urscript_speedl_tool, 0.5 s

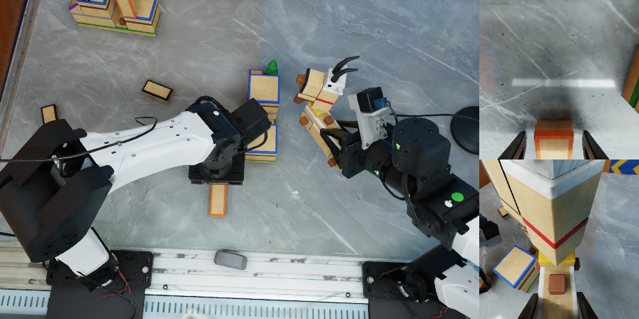R 178 649 277, -52 51 69, 85 17 50, 32. L -35 773 224, 1 100 1, 100 -1 -4, 52. Camera 792, 1 95 32, 100 -1 0

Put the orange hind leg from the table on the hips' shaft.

speedl(in_tool([0.000, 0.000, 0.000, 0.00, 0.00, 0.00]), a=5) # right
rq_move(255) # right
speedl(in_tool([0.001, 0.000, 0.001, 0.00, 0.00, 0.00]), a=5) # left
rq_move(229) # left
